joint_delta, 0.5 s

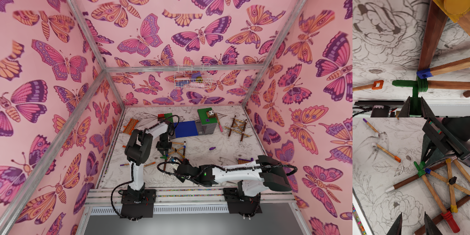R joints 81 88 51 -10 24 14, 130 81 118, 49 56 -66, 81 -58 10, 28. L joints -27 115 82 -79 8 -19, 237 158 52, -41 3 -91, -9 -100 1, 13. Camera -121 73 886, 64 0 -77, -2 -100 -1

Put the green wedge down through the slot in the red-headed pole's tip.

R500500500500500500501 L500510494517498500487
